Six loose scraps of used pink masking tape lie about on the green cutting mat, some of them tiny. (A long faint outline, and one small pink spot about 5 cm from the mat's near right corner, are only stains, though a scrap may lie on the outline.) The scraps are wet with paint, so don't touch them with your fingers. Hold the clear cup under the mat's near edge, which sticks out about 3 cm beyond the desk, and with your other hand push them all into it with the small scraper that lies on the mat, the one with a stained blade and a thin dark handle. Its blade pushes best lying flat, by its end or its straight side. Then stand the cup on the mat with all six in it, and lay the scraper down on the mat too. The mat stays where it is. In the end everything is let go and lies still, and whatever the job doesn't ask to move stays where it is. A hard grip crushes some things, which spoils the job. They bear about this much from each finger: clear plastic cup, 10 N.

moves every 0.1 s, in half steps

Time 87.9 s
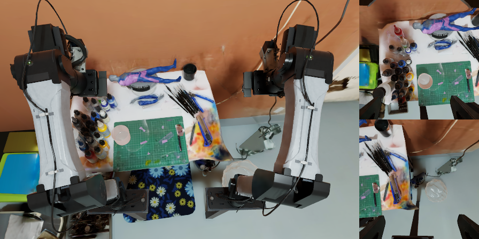C562 R564636349497590543600501505092 L435635348498588547600500504093

R488512498502500500460 L502510498502494500500
R477524493504498501460 L502518498502490502500
R462536488510498500460 L505530495505482503500
R449540481515498499475 L506532491509474506500
R448542477516500499487 L505532487511468506500
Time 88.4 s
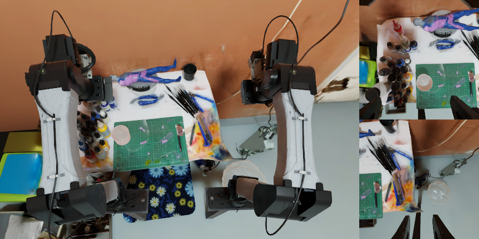C562 R558644348495589545600502508030 L436642348495588547600501508093

R450546477514504501500 L501534488511464506500
R451548480514504501500 L498538489511462506500
R449550481512506501500 L496542489509460506500
R468532487510506500500 L494526491509466504500
R470534488512508501500 L491524492509466504500
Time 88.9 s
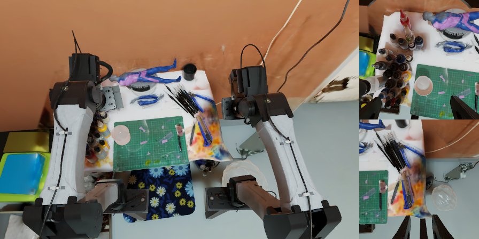C562 R546656343492586550599502512029 L438652346484586548597504525093

R464538488514508501500 L493526492513464507500
R453548482514506501500 L498536491513462507500
R471532490512508501500 L493524492511468506500
R473532490512510501500 L491522492513466507500
R467536493516508501500 L493526494515464507500
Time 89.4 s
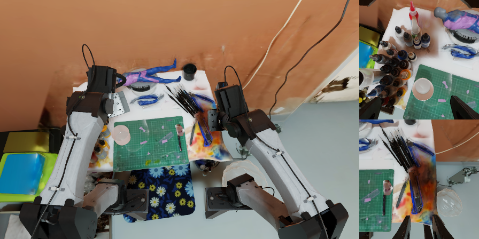C562 R536667340491582556599501514029 L439661344472584547591507542093

R456548487516506501500 L495534493515462507500
R473532492512508501500 L491522494513468505500
R475530493514510501500 L491520496515466505500
R466534497518510502500 L493526496515466507500
R455548489516506501500 L497536495515462507500
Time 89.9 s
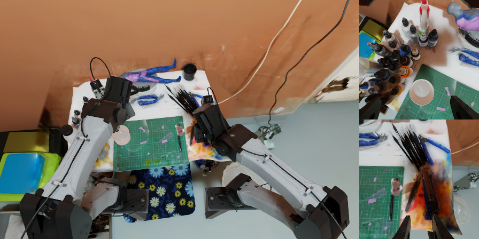C562 R527677337489579561599501516029 L440668342463581545583507555093

R475534495512510501500 L493526496513468507500
R475534495512510501500 L492528498513466507500
R466538497516508501500 L494530499515466507500
R455552491516506501500 L498540498514464509500
R475538495513508499500 L495528497513470507500
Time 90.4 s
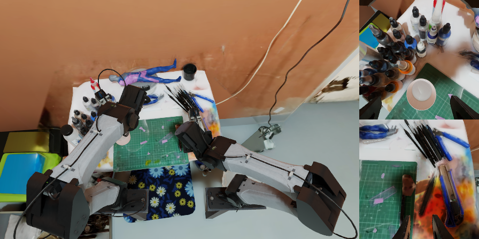C562 R516689334488574566598500519029 L441678340452579539571509570093

R475536495513510499500 L494528499517468508500
R468532497516508503500 L496530499517466508500
R465538493514506501500 L498536498515466507500
R478530495512508501500 L496526499515470507500
R484518501512508501500 L498522500517472508500
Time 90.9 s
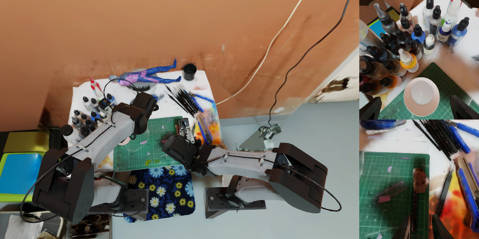C562 R508698331488571570598499518029 L442685338443576533558509581093

R489510504512508502500 L498522502517474508500
R491506502510506502500 L498522502517476508500
R493504503508504502500 L498518502515478505500
R493502503508504502500 L498512502513482505500
R493500503508504500500 L497510504513486505500
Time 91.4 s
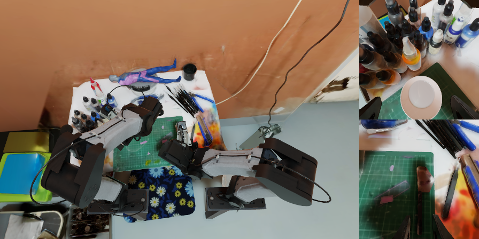C562 R506701331488569571599499517029 L442690337438573528548507588093

R497498504506504499500 L498508502511486506500
R499492506506504501500 L498510502511488506500
R496490507507502504500 L498510502509488506500
R496490507507502504500 L498506502509490506500
R499490506506502501500 L497502504509494506500
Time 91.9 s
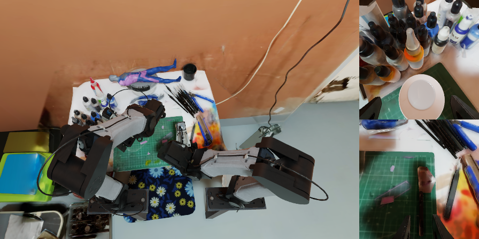C562 R506701331489568572599499516029 L443693337435572526542505591093

R502494502 L497496505507496506500
R500494502 L497494505507498506500
R500496502 L497494505505498505500
L497494505505498505500
L497496505505500505500
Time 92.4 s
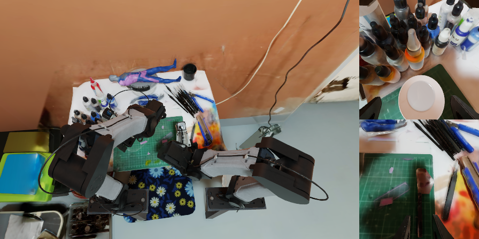C562 R506701331489567574599498516029 L442693337434570526540504591093

L499496504
hold
hold
hold
hold
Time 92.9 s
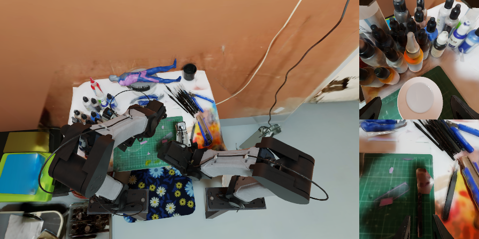C562 R506701331489567574599498516029 L442692337433569527541504591093

R498506502 L499512506
R498512502 L498524510
R498522502 L495540505
R504532499 L494546499494500501500
R509536498497500493500 L493544496493500503500
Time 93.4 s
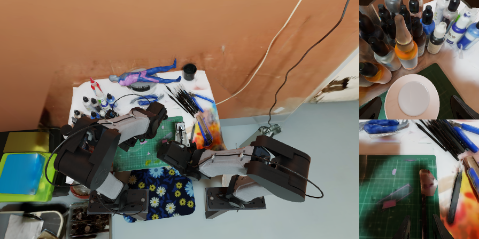C562 R505702332488566574599501516029 L443699340434569529541500591093

R509532498 L493536496493500503500
R509524498 L491524494494500501500
R509522498 L491520494
R509522498 L493518496
R509524498 L493522496
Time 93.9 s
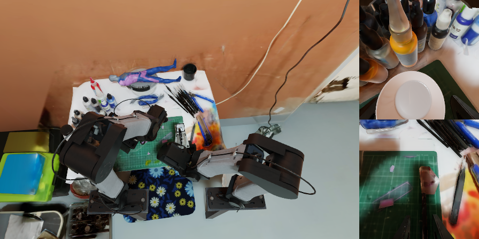C562 R505705332488566574599500516029 L443703340434569529541501591093

R509524498 L493522494494500501500
R509522498 L491518494494500501500
R509522498 L491512494
R509522498 L493508496
R509520498 L493506496
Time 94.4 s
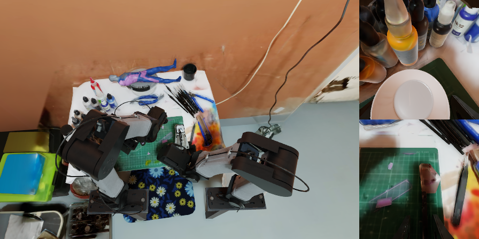C562 R504707332488566574599500516029 L443706339434569529541501591093

R509516496 L493504496
R509512498 L493504496
R509512498 L495504497
R509512498 L497504495
R509512498 L499504496
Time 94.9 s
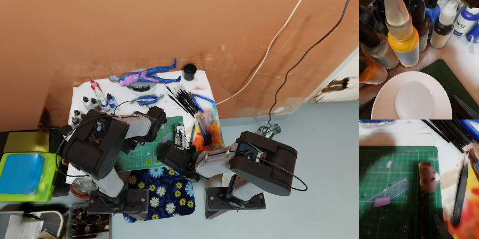C562 R505708332489566574599499516029 L442706339433569528541503591093

R507510497 L498502498
R504504499
hold
hold
hold
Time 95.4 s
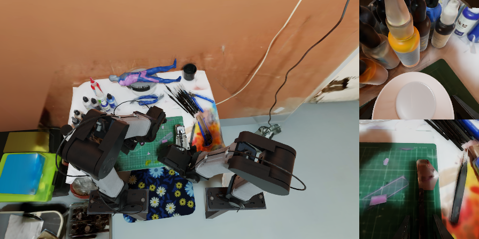C562 R506709331489567574599498516029 L442706339433569527541503591093

R500500500500498500477 L502502498500500500473
R500500500500498500477 L500500500500500500473
R500500500500498500492 L500500500500498500487
hold
hold
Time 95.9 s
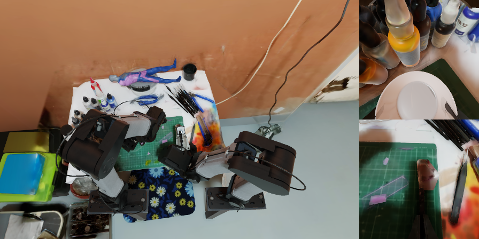C562 R506709331489567574599498516006 L442706339434570527541504591068

hold
R498500500500500502507
hold
hold
hold
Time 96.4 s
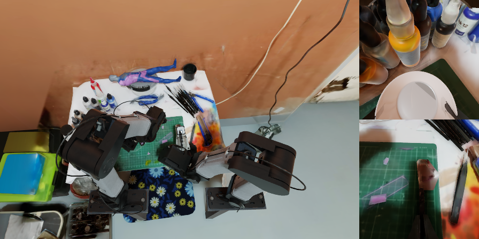C562 R506709331489567574599498517006 L442706339433569527541503591068

R498494500
R498488500
R498474502500496502500 L502492502
R494462507500494502500 L502484502
R492462517502484502500 L506472499502504500500
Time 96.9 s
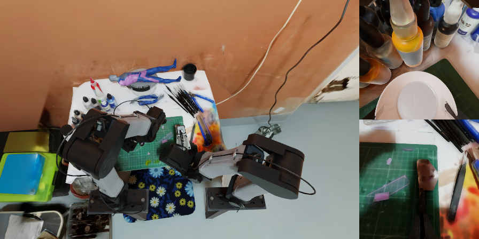C562 R506706331487568573598499519006 L441706338432569525540506591068

R492468529504474501500 L511458504504508499500
R491480535502462498500 L522450503509518496500
R495496532502450492500 L532448503511528494500
R494506527500444490500 L541460490509540496500
R489506524501438488500 L539478469500548500500
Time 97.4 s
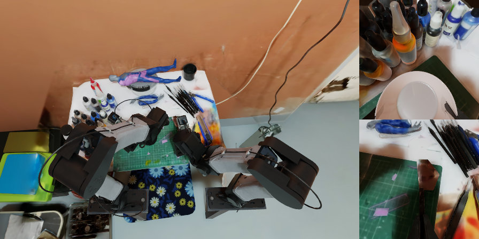C562 R506703340471565570592501538006 L446699336438570537553502585068

R483506523500434490500 L538490463497552504500
R479504522500432492500 L540490465500554502500
R477508520499432494500 L542492466500554502500
R471500522500432498500 L544492466500554502500
R462486533504432503500 L544492466500554502500
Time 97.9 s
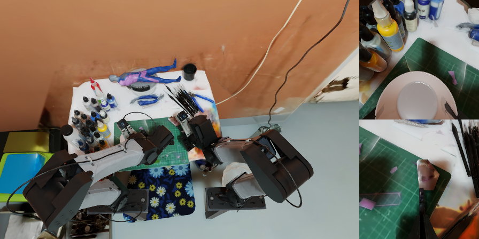C562 R508707345453570555575498566006 L455697330455570555579502562068

R459476540507430506500 L540494465500552502500
R464478537507432506500 L547496461500552502500
R468480536507432508500 L552502456499550504500
R468478534509436508500 L561508452500544502500
R470476535510440510500 L564510450502536500500
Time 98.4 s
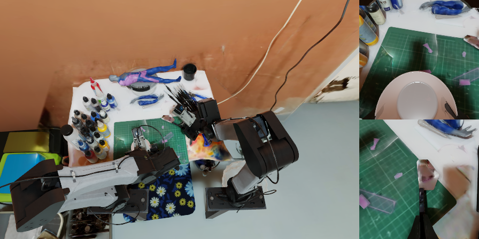C562 R506707352438571533547500588006 L468697322476570567596505529068

R473474529510450510500 L556510457503526496500
R477476530510454510500 L558508459506518493500
R481478531511458508500 L565506461506518491500
R482478535511458508500 L576504459506518489500
R486480530510468510500 L561496472507510485500
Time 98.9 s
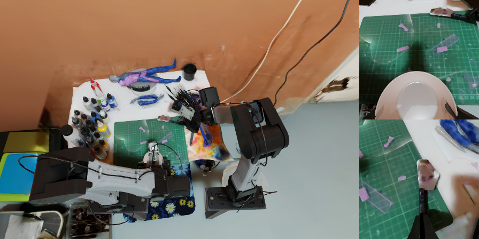C562 R504706356431570516523500597006 L479701313486570570599509511068

R485480532510468510500 L563498470505510485500
R488482530506466509500 L571502466505514487500
R489484534506464509500 L578506459502518488500
R489488534510464510500 L574520460502518488500
R490492529512466511500 L569534461501516488500
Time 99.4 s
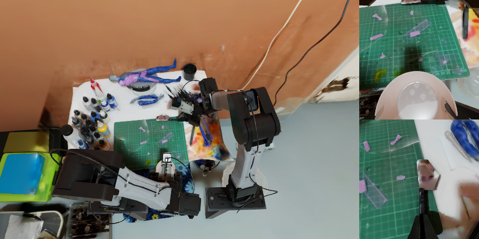C562 R504707360429570503506502600006 L490704306495570572600507500068

R491498514511474508500 L549548471502512492500
R494500507509484508500 L530550482502506492500
R496500501505490507500 L516544491501504494500
R496500501500494508500 L505524495
R496502499498496508500 L496522497
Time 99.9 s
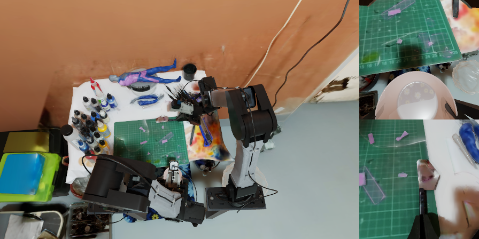C562 R503708360428570499495497600006 L497715303500570572600504496068

R497502495496498507500 L496524497
R497502493496500507500 L494526499
R498504491496500507500 L492522498
R500504490495500505500 L494518499
R500504490493500505500 L494512499
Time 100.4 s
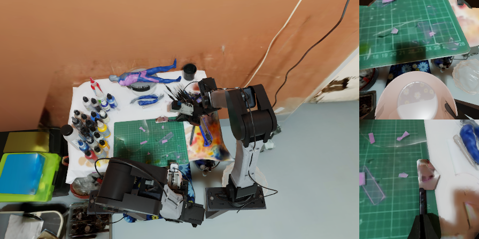C562 R503708360427569499494495600006 L497720303500570572600504496068

R500502490495500505500 L494512499
R501502488495500505500 L494512499
R501502488493500505500 L494514499
R500500490495500503500 L494508499
R500498492 L495502497
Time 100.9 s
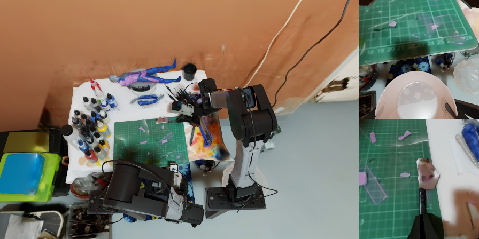C562 R503709359427569499494495600006 L497723303500570572600504496068

R500498492495500503500 L496500497
R500500492495500503500
R500498492495500503500 L496498499
R500498492495500503500
R499500494
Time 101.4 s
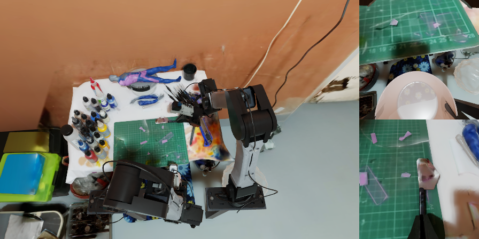C562 R503709359427568498494496600006 L496723302500569572600505495068

R501498496
L502496500
L504496501
L504496501
L504496501
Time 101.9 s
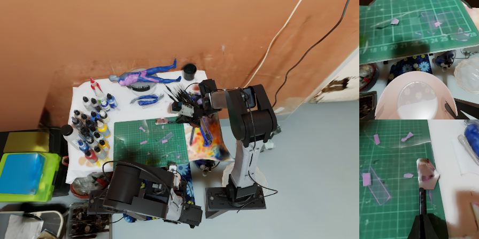C562 R503709358426568497494498600006 L496723302501569572600505495068

L504496501
L504496501
hold
hold
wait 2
R500502502 L499500506
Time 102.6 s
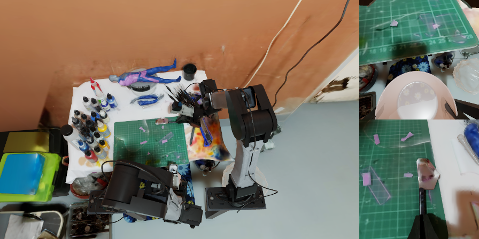C562 R503709358426568497494498600006 L497723302501569572600503495068

R500504502503500496500 L500502510
R500508500506498493500 L492502521500498502500
R500512498508498491500 L483500531501496504500
R501512496508498489500 L475498534501490506500
R502514492508496489500 L473498531501488506500
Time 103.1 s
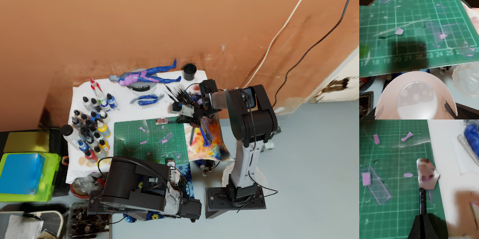C562 R503709358426567498494497600006 L495722306500569572600501499068

R508514483508496489500 L475500523499486506500
R509514475509496488500 L476500515499488506500
R511514459505496487500 L484500509499492504500
R510514451504496489500 L491500506500494502500
R510514443504496489500 L493500505
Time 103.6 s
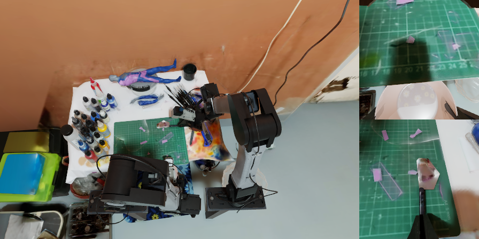C562 R505709353427569499493495600006 L493722308496569572600502503068

R509514438504496491500 L493500505
R508514434502496490500 L493500505
R508514434502496490500 L493500505
R508514434500496490500 L495500503
R508514434500498492500
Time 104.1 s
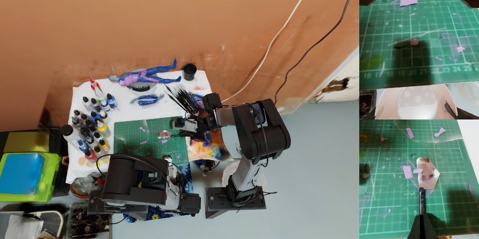C562 R507709341428569499491493599006 L492722309495569572600503505068

R508514434500498492500
R507514438500498492500
R506514452498498491500
R504514460500500492500
R505514464500500492500
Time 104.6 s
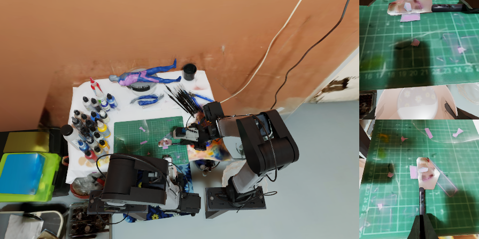C562 R508709333428570499491492599006 L492722309494569572600503505068

R506514462498500491500
R505514466498498491500
R504514472500498492500
R504512472499498494500
R504510470499498494500
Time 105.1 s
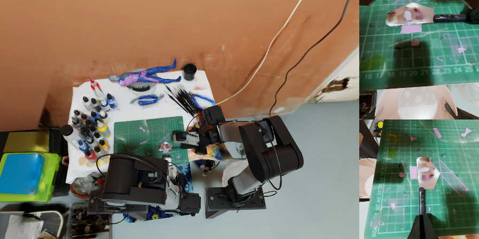C562 R508709329429570499491492599006 L492722309494569572600503505068

R504510472499498494500
R503508478499498494500
R503506486499500494500
R502506488499500494500
R502506488
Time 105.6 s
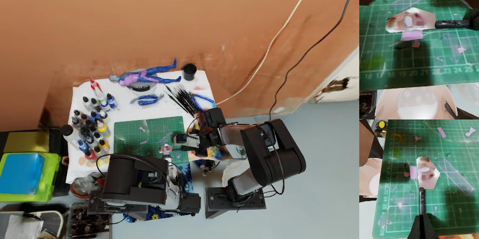C562 R508709327429570499491493599006 L492722309494569572600503505068

R500506490
R500506490
R500508492
R501506494
R503506496
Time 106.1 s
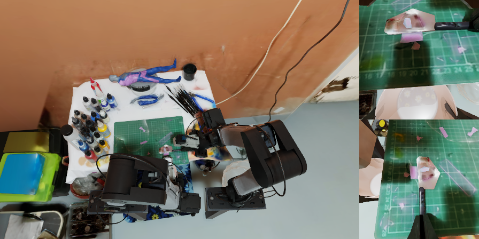C562 R508709326430571499490493599006 L492722309494569572600503505068

R503506496
R503506496
R503506496
R503506496
R503506496
R502506492
R503506486498498498500
R504506472499494496500
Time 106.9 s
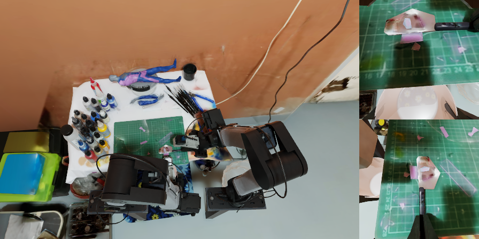C562 R508709326430572499490492599006 L492722309494569572600503505068

R504506460497492495500
R505504448497488495500
R508504442496486497500
R513500446499484496500
R518496451499482496500
